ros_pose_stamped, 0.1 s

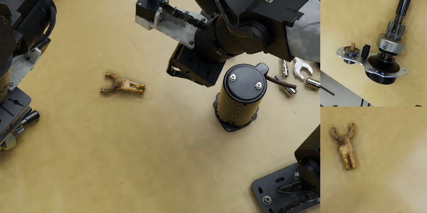R 235 -178 88, 34 34 -88, 67 -74 -3, 41. L 238 113 140, 15 29 -94, -81 -50 -29, 66. Camera -74 -15 758, 35 -15 -93, -39 -92 0
right_pose: {position: {x: 0.2348, y: -0.1781, z: 0.0877}, orientation: {x: -0.905, y: -0.344, z: -0.228, w: 0.101}}
right_gripper: {position: 0.0408}
left_pose: {position: {x: 0.2383, y: 0.1127, z: 0.1404}, orientation: {x: -0.867, y: 0.468, z: 0.002, w: 0.169}}
left_gripper: {position: 0.0658}

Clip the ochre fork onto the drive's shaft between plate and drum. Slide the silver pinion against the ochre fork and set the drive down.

right_pose: {position: {x: 0.2372, y: -0.1416, z: 0.0505}, orientation: {x: -0.858, y: -0.425, z: -0.257, w: 0.130}}
right_gripper: {position: 0.0394}
left_pose: {position: {x: 0.2360, y: 0.0903, z: 0.0994}, orientation: {x: -0.804, y: 0.551, z: 0.059, w: 0.215}}
left_gripper: {position: 0.0656}
